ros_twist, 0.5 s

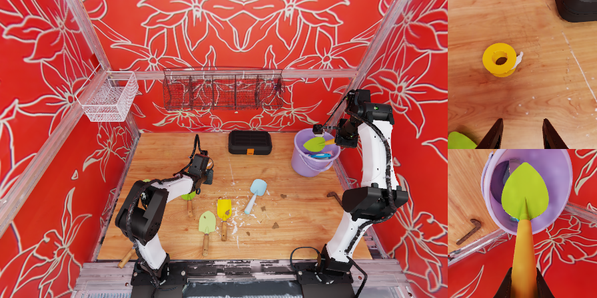R 401 -395 310, 37 -21 -90, 86 -27 42, 22. L 405 152 74, 63 -13 -76, -18 -98 2, 42. Camera -129 63 894, 64 0 -77, -1 -100 0

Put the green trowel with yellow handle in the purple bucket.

right_twist: {linear: {x: 0.052, y: 0.000, z: -0.121}, angular: {x: 0.01, y: 0.19, z: -0.08}}
right_gripper: {position: 0.000}
left_twist: {linear: {x: 0.000, y: 0.000, z: 0.000}, angular: {x: 0.00, y: 0.00, z: 0.00}}
left_gripper: {position: 0.042}
